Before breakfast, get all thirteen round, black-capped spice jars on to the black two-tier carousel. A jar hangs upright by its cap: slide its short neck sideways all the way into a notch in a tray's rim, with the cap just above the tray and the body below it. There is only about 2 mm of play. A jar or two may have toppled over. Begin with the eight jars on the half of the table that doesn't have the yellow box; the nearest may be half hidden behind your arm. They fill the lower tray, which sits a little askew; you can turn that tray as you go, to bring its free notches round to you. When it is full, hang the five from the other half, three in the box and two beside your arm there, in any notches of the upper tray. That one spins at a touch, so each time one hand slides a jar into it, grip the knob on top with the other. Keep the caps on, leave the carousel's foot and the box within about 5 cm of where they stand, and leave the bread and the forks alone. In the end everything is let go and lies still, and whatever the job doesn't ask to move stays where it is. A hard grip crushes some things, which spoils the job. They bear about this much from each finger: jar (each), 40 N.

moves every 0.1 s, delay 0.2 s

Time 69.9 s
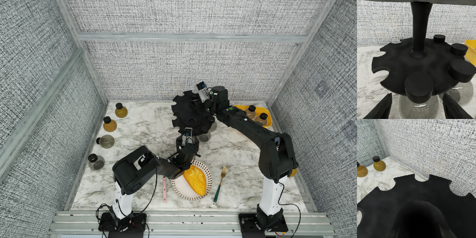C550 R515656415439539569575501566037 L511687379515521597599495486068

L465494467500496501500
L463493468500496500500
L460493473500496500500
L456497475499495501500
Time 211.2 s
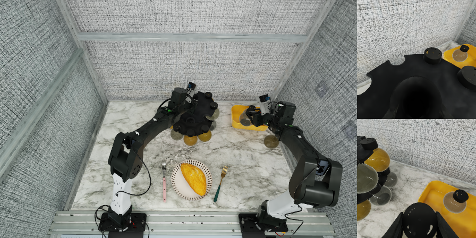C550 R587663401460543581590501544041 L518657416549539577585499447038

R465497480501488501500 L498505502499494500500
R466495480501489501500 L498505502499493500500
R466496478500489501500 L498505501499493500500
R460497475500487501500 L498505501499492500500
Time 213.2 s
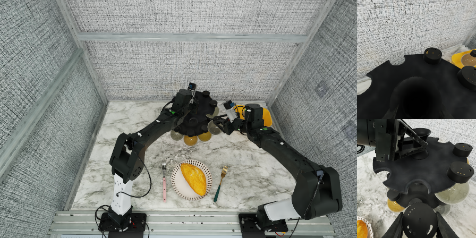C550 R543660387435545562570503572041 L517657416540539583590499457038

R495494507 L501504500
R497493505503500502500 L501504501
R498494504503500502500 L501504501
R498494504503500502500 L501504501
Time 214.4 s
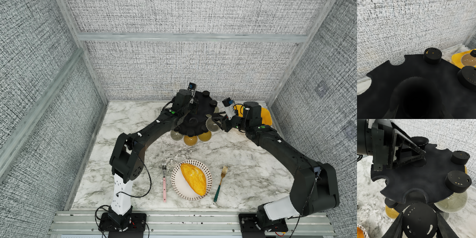C550 R542659389435542563570502571041 L517657416540539583590499457038

R494500501499500500500 L501504500
R489500503 L501504501
R486500507499501499500 L501504501
R489501509 L501504501
R495501509 L501504500
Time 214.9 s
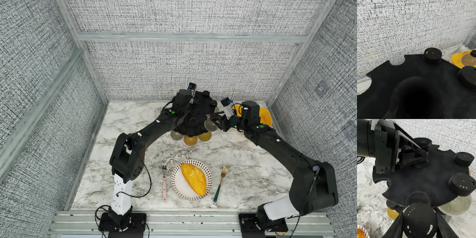C550 R538659390434542561569503573041 L517657416540539583590499457038

R497501508499502499500 L501504501
R497500507 L501504501
R496500507 L501504501
R495501506 L501504500
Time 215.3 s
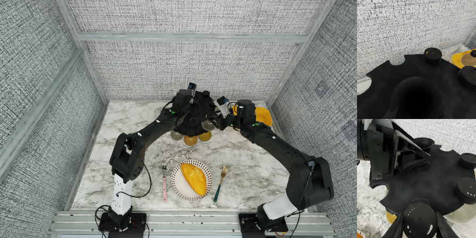C550 R536659392434543562570503572041 L517657416540539583590499457038

R495500506500500499500 L501504500
R496500507 L501504501
R498499505 L501504501
R499500502 L501504501
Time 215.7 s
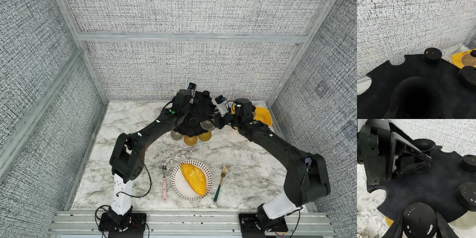C550 R534660394434544561569503572041 L517657416540539583590499457038

L501504500
L501504500
L501504500
L501504500
L501504501
L501504501
L501504501
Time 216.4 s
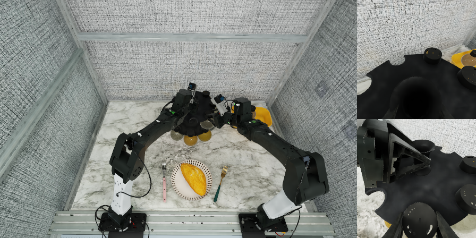C550 R534660394435544561569503572041 L517657416540539583590499457038

L501504500
R500499500500500500528 L502504500
R501499500500500500528 L501504500
R507499495500501500517 L501504501
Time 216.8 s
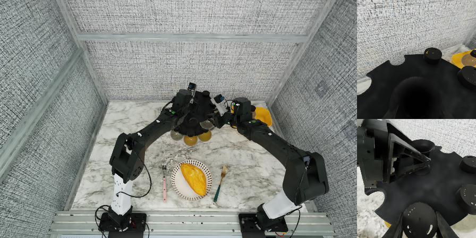C550 R534660394435544562570503572051 L517657416540539583590499457038

R514501490 L501504501
R528504485499503500500 L501504500
R539507480499504500500 L501504500
R535506483500504500500 L501504501
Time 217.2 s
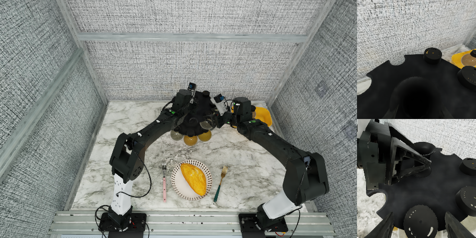C550 R535659393435544562570503571068 L517657416540539583590499457038

R534509491500503500500 L501504501
R534513498500502500500 L501504500
R540519501500503500500 L501504500
R531516499 L501504500
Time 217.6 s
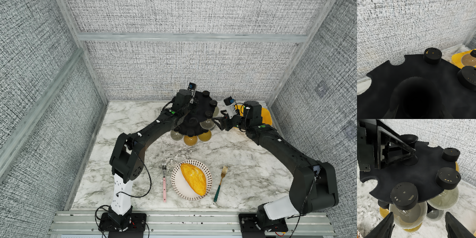C550 R549661392440543568576502565068 L517657416540539583590499457038

R527515502500501500500 L501504500
R528513507500501500500 L501504500
R534516511500502500500 L501504501
R530518509498503500500 L501504501
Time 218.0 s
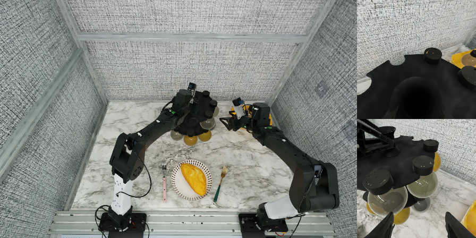C550 R557662395443542571578501562068 L517657416540539583590499457038

R527516510499502500500 L501504501499498500500
R528512513500502500500 L501504500499496500500
R533512518500503501500 L500504501499493500500
R529509514500503501500 L499504502499494500500
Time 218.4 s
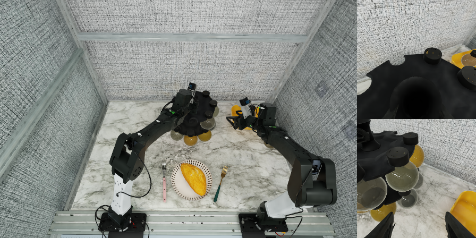C550 R568667399448543573582501558068 L517657416539539583591499458038

R528508514501503501500 L499504502499493500500
R528508514502503500500 L499504502499493500500
R534510519502504500500 L499504502499491500500
R529510514501504500500 L499504502498493500500
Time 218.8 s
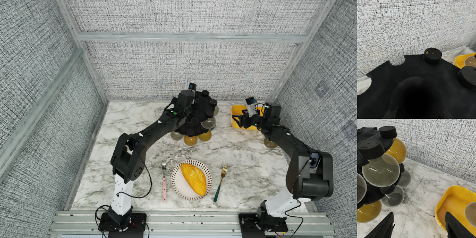C550 R579670406453543577586501551068 L517657416533539586594499465038

R528510513500503500500 L499504502498493500500
R529509514501503500500 L499504502498493500500
R536510519501504500500 L500504501498492500500
R530511513500504501500 L499504502499494500500
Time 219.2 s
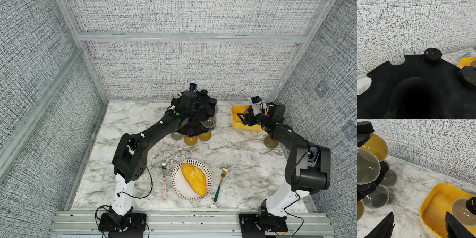C550 R587673411457543580588501547068 L517657416527539588596499471038

R529512512500504501500 L499504502499493500500
R529512513500503501500 L499504502499493500500
R536512518501504501500 L499504502499491500500
R531511513500503501500 L499504502499493500500
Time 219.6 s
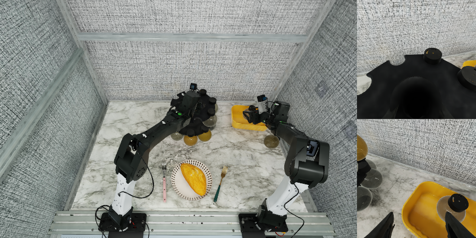C550 R599676418463542583591500541068 L516657416520539590598499479038

R528513512499503501500 L499504502499493500500
R523512512499502501500 L499504502499493500500
R523512514 L499504502499493500500
R523514510499502501500 L499504502499494500500
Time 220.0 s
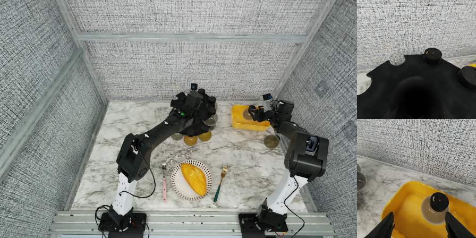C550 R608678424467541585593499536068 L516657416513539591599500486038

R517513505 L499504502499496500500
R510513504 L499504502499495500500
R506512506 L500504502499495500500
R506512506499500501500 L500504502499495500500
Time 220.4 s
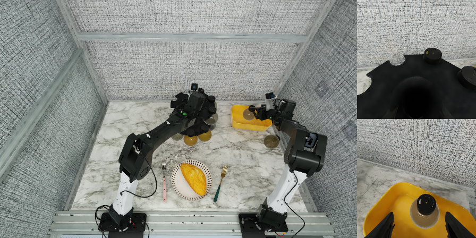C550 R612681427469541586594499534068 L516657417509539592600500490038

R505513505 L500504502499496500500
R505512504 L500504501499497500500
R505511505 L501504501499497500500
R505512505499501501500 L501504501499497500500
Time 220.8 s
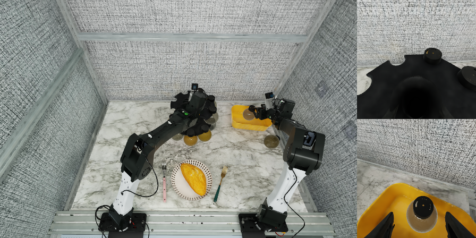C550 R613682429469541586594499534068 L516657417506539592600500494038

R504512503 L500504502499497500500
R504511500 L500504502499494500500
R504508499 L500504502499491500500
R504507498 L499503502499488500500
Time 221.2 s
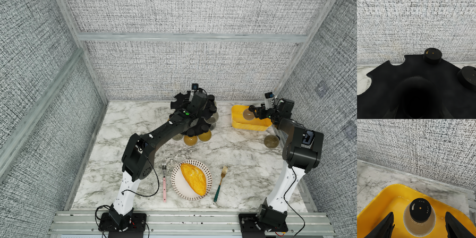C550 R614684431470541586594499534068 L516657417501539592600500499038

R503507498 L499504502498487500500
R503507498 L500504501499488500500
R502507498 L500504501499489499500
R502507498 L500504501499493499500
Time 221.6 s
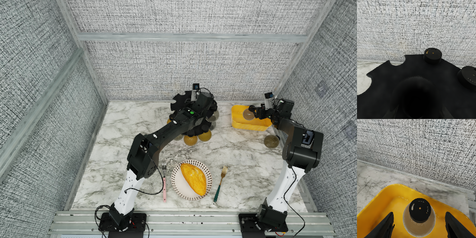C550 R614684431470540586594499534068 L516657417489539591599501512038

R502506498 L501504501499497499500
R502504498 L502504501
R502503498 L503504501
R501502498 L503504501
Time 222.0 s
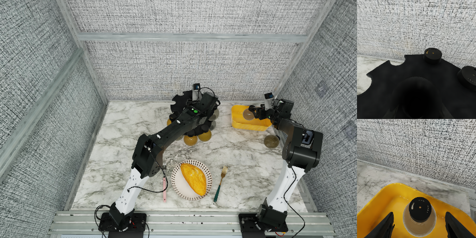C550 R614685431470541586594500533068 L516657416484539590598500518038

R500502498 L503504501
R499502499 L503503501
R499502499 L503503501
R499502499 L503503501
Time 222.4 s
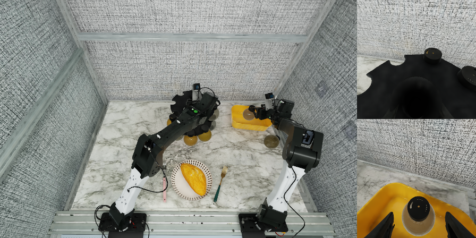C550 R615685431470541586594500533068 L516657416483539590598500518037

R499502499 L503503501
R499502499 L503503501
R499502499 L503503501
R499502499 L503503502
R499502499 L503503502
R499502499 L503503501
R499502499 L503503501
L503503502
L503503501
L503503501
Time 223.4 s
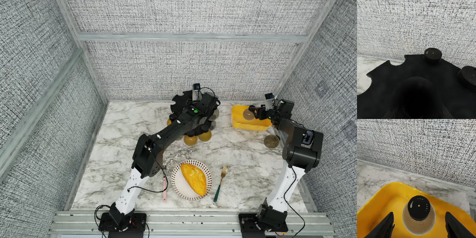C550 R614685430470541586594500533068 L516657416483539590598500518037

L503503501
R498505505 L503503501499501499531
R497510510 L503503501499501499531
R496514514 L504498503501501497519
R497511517 L505484504505502494500
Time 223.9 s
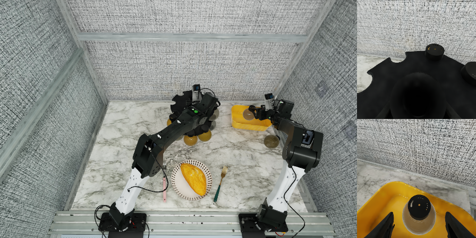C550 R614688430470543585594501533068 L515662416481543588598506519067

R496498518504500498500 L506484503504502495500
R497490518506500498500 L505485503504502495500
R498486518507501497500 L504485503504501495500
R500489517507501498500 L503485503504501496500
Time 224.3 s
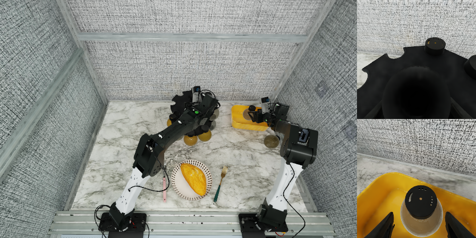C550 R613696432469546583594504533068 L515662416482543588598505518067

R499492516505501498500 L501485503504500497500
R499492515505501498500 L500485502504499497500
R500489513505501498500 L497486500504504498500
R500486511505501498500 L496487498503510499500
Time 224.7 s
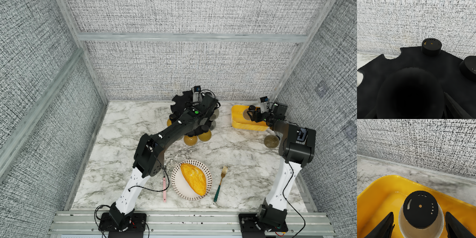C550 R613697435469545584594504533068 L517661417485542589599501516067

R501485510505501498500 L495490497502516500500
R501485510505501498500 L498485498503521499500
R501485510505500498500 L501484500503525499500
R500487509505500498500 L505485500503527499500
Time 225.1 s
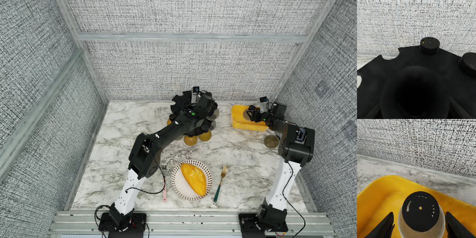C550 R613697435469544584594504533068 L515662416494543590600502505067

R500493505503500498500 L508487499503528499500
L510488497503529498500
L510489496503530498500
R500502500 L510489495503530498500
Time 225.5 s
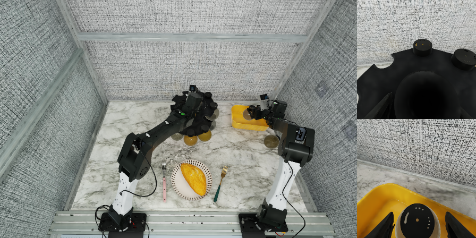C550 R613693437470541586595501532068 L514661417519543588598500478067

L510489494503530498500
L510489493503530499500
L511489491503531499500
L510490489503531499500
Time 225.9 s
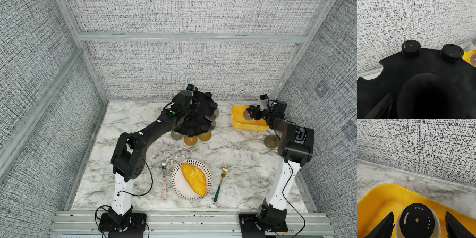C550 R613694437470542586595501532068 L515661418541543580589499455067

L510490489503531499500
L510490489503531498500
L510490489502531498500
L511495490501531499500
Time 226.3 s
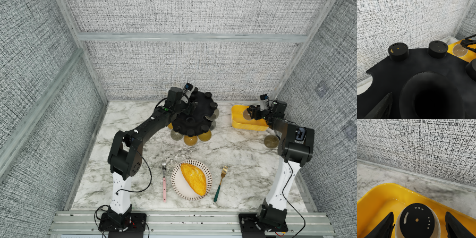C550 R613694437470542586595501532068 L515660418559541569577498436067

L511505490499531500500
L510516489497531502500
L509520487496531502500
L507518486496531502500
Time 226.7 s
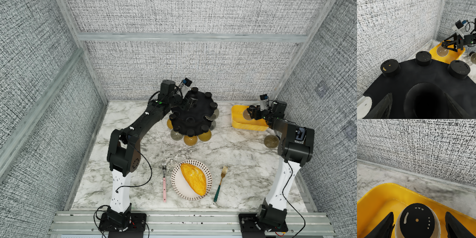C550 R613694437470542586595501532068 L516654418578537551555501416067

L506515486496529501500
L505514485495527501500
L504515484494519501500
L503517484493513501500
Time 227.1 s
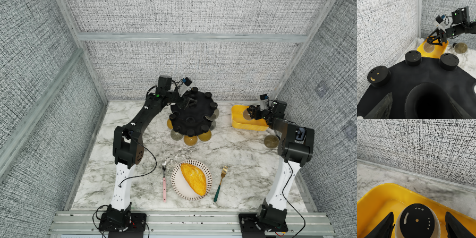C550 R613694437470541586595500532068 L517654418587537532533503406067

L502517485493508501500
L502513490495506500500
L502512493496504500500
L502511495496503500500
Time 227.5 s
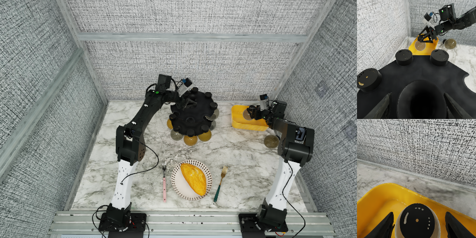C550 R613694437470542586595500532068 L517656416589538526527501404067

L501511496496503500500
L501510498496502500500
L500507499
hold
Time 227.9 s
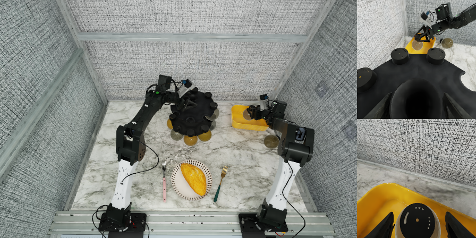C550 R613694437470542586595500532068 L518658415589539522524498403067

L499495500
L499494500
L499494501
L499494501
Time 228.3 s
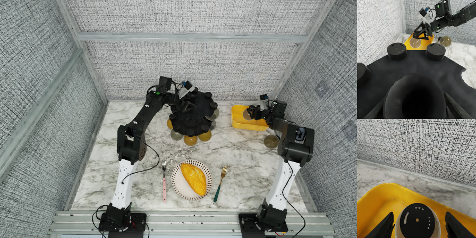C550 R613694437470542586595500532068 L518660414589540521524496403067

L500494500
L500496500
L500497500
L500497500
L500497500
L500497500
L500498500
L500498500
L500497500
L500497500
L500497500
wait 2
